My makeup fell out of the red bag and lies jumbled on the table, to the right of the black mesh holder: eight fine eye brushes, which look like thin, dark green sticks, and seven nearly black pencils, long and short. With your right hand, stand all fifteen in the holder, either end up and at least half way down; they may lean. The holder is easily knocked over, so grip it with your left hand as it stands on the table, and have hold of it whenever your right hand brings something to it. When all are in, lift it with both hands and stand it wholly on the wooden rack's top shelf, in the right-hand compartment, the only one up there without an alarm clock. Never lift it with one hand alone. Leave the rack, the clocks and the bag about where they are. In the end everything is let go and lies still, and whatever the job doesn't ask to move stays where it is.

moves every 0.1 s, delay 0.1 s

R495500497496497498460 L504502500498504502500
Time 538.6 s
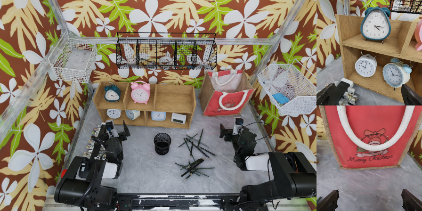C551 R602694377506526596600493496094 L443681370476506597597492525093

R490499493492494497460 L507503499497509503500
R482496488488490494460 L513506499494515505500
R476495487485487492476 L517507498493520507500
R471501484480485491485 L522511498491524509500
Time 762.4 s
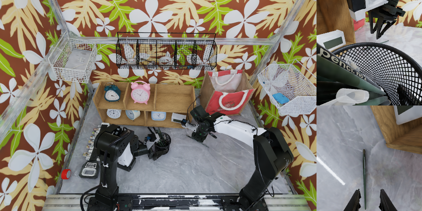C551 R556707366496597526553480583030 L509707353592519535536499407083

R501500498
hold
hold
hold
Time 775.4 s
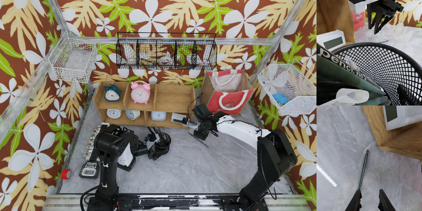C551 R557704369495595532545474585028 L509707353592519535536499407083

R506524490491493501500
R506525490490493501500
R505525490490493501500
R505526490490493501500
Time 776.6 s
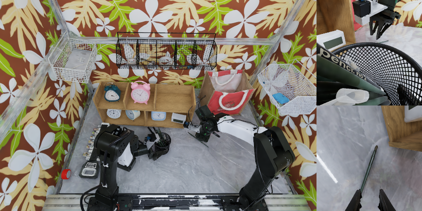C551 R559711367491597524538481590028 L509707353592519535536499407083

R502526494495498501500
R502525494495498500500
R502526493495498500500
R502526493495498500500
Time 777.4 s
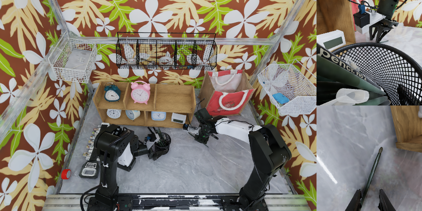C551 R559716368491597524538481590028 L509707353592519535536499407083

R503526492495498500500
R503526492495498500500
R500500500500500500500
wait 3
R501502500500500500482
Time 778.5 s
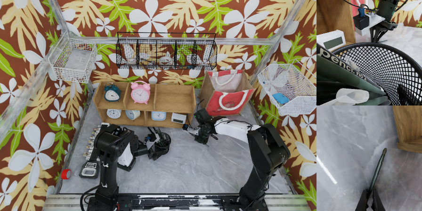C551 R559717368491597524538481590008 L509707353592519535536499407083

R501503500
R501503499
R501503499
R501503498499500500492
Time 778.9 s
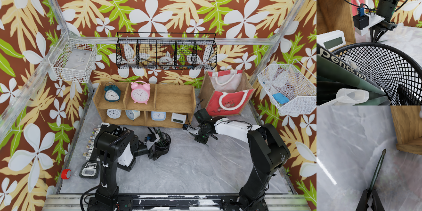C551 R559717368491596525538480590008 L509707353592519535536499407083

R501504498499500500492
R501493497
R501483496
R501469497
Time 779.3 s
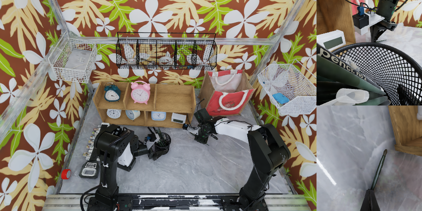C551 R559717368491596525538480590000 L509707353592519535536499407083

R500455500
R499453502
R500459498
R502477494
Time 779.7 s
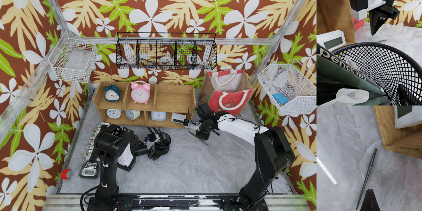C551 R559706369490596526538479590000 L509707353592519535536499407083

R503488493497500499500
R502493495
R500493498
R499492500
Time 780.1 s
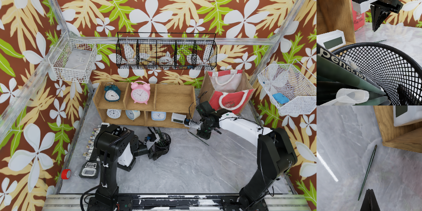C551 R559704368491597524538481591000 L509707353592519535536499407083

R499491501
R499492502
R499494501
R499496500
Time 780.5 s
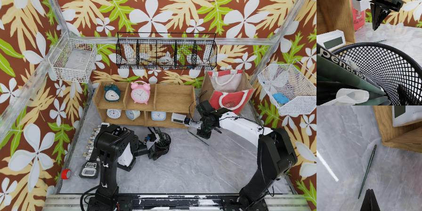C551 R559702368491597524538481591000 L509707353592519535536499407083

hold
hold
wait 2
R501499498500505501530
R503498495499510502530
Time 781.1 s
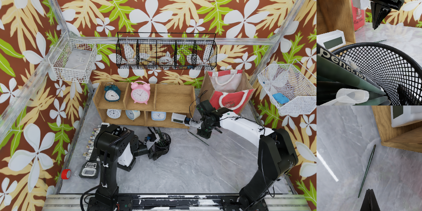C551 R559702368491597524539481590005 L509707353592519535536499407083

R506497490498517502520
R509498486497522502500
R511500482496526502500
R512503479495527502500
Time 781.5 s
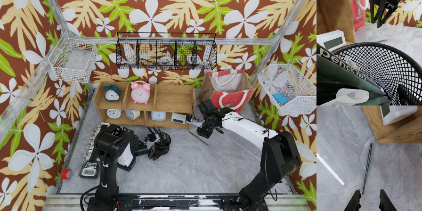C551 R560698367491596526553483583030 L509707353592519535536499407083

R512505478494528502500
R511505478494528501500
R511504478494529501500
R512504478495529501500
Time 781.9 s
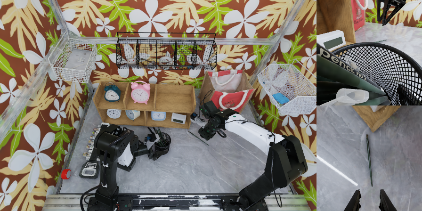C551 R562697362493597524574488567030 L509707353592519535536499407083

R513504478495529501500
R513504478495529501500
R513504479495529501500
R513504479494529501500
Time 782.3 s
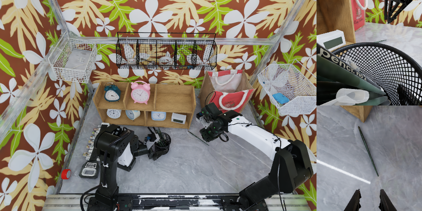C551 R565695357496597523590494544030 L509707353592519535536499407083

R513504479494529500500
R513504479494529500500
R514504478494529500500
R514504477494529500500
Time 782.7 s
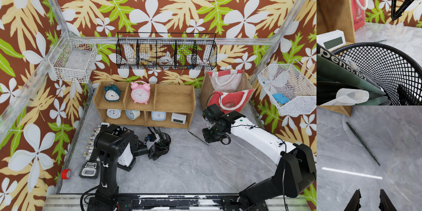C551 R567693352498598520598499517030 L509707353592519535536499407083

R514504478495529500500
R514505478495529500500
R512507483494529500500
R510509487494529500500
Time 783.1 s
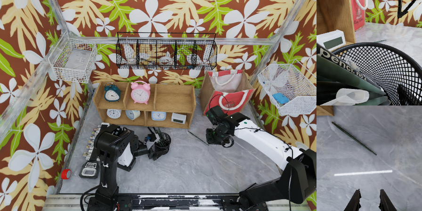C551 R570692347499598518599503489030 L509707353592519535536499407083

R508512495494529500500
R505514500494529501500
R503517504494529501500
R502518508494529501500
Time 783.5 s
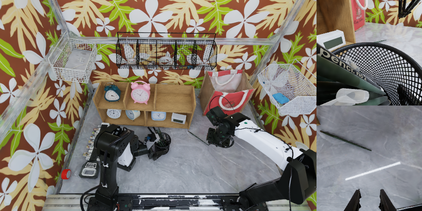C551 R571693346501599514593505463030 L509707353592519535536499407083

R500516510495529502500
R499515512496529503500
R499515513496529503500
R499516513496529503500
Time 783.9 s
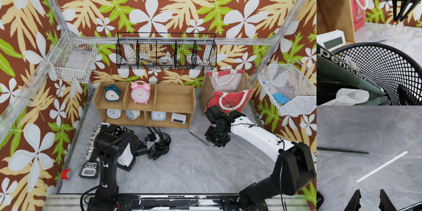C551 R570696349501600509579505439030 L509707353592519535536499407083

R499516513495529502500
R499516512495529502500
R499516512495529502500
R499517511495529502500
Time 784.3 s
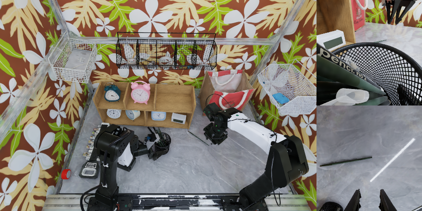C551 R569699353499600507558506419030 L509707353592519535536499407083

R499517510495529502500
R499518510495529502500
R499518510495529503500
R500517510495528502500
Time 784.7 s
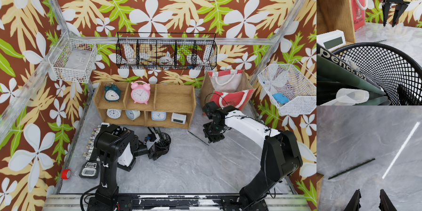C551 R568701356497600504534505406030 L509707353592519535536499407083

R501515507496521501500
R500514506496518501500
R501515505496517501500
R501516506495518501500
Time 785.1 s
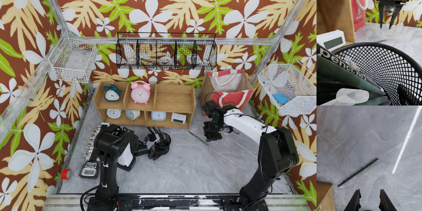C551 R568703359494600504513505401030 L509707353592519535536499407083

R502515504495514500500
R501514504495514500500
R501514504495514500500
R502514503496511499500
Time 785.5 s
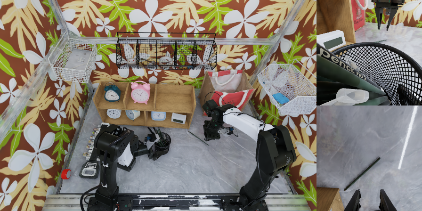C551 R567704361492600503498503400030 L509707353592519535536499407083

R503513501496507499500
R503512499496504498500
R503512498496502498500
R503512498496501498500
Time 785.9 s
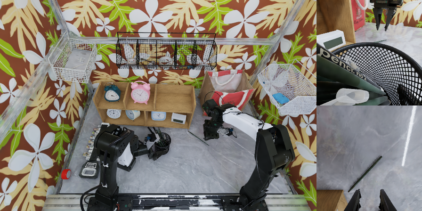C551 R567705362492600503491503400030 L509707353592519535536499407083

R504512497496501498500
R503510498497501498500
R503505498
R502503499
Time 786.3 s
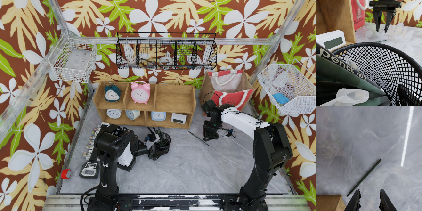C551 R567707362492600501490500401030 L509707353592519535536499407083

R502502499
R502502498
R502502498
R502502498
R502501498
R502501498
R502501498
R501501499
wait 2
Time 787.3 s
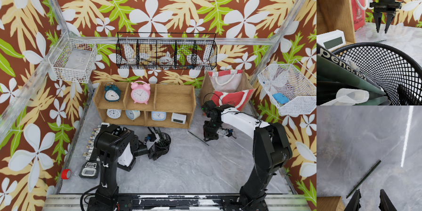C551 R568708362493600500490500401030 L509707353592519535536499407083

hold
R500503499
R500506499
R500509499
R499509500
R498510501
R498509501
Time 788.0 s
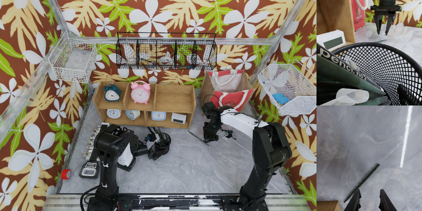C551 R568710361494600499490499401030 L509707353592519535536499407083

R498509502
R498509502
R498509503
R498510502
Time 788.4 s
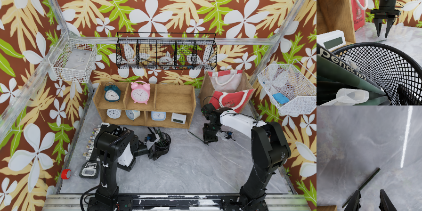C551 R568713361494600499489499401030 L509707353592519535536499407083

R498510502
R498510502
R498509503
R498509503
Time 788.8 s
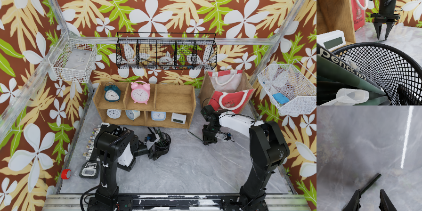C551 R568716361494600499489499401030 L509707353592519535536499407083

R498509502
R498509502
R498509502
R500500500500500500500
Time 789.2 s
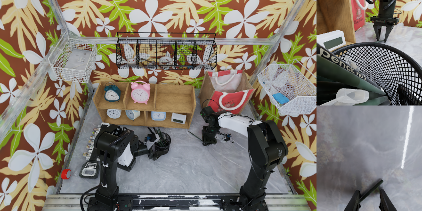C551 R568718361494600499489499401030 L509707353592519535536499407083

hold
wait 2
R500500500500500500486
R500501500500500500486
R500500500500500500488
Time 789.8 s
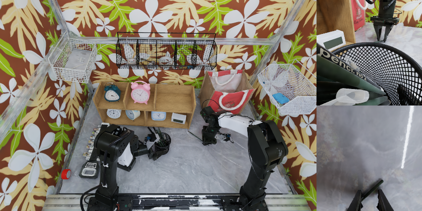C551 R568718361494600500489499401020 L509707353592519535536499407083

R500500500500500500495
R500500500500500500494
hold
hold
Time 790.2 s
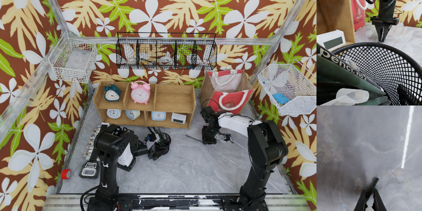C551 R568718361494600500489499401010 L509707353592519535536499407083

hold
R500500500500500500492
R500500500500500500492
R500489500
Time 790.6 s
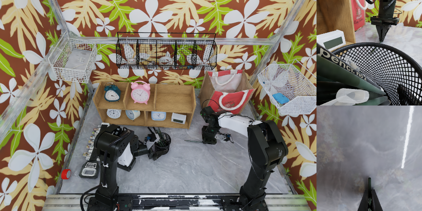C551 R568718361494600500489499401004 L509707353592519535536499407083

R500478500
R500464500
R499452503
R499450503
